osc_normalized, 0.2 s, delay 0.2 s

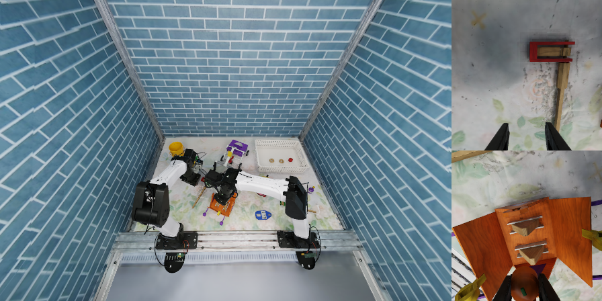R 173 77 104, 6 12 -99, 77 -64 -3, 29. L 287 252 80, 12 -6 -99, -43 -90 0, 38. Camera -138 74 864, 65 -1 -76, -1 -100 1

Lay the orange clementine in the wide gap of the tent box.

[0.003, 0.001, -0.038, 0.005, -0.006, 0.004, 0.52, 0.000, 0.000, 0.000, 0.000, 0.000, 0.000, 0.17]
